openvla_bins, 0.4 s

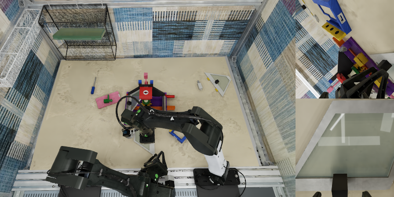R 7 196 884, 13 50 86, 0 -86 51, 41. L 50 251 778, 32 -51 80, -66 48 57, 32. Camera 898, -2 -51 -86

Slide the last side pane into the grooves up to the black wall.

129 131 133 128 128 128 117 128 128 128 128 128 128 89
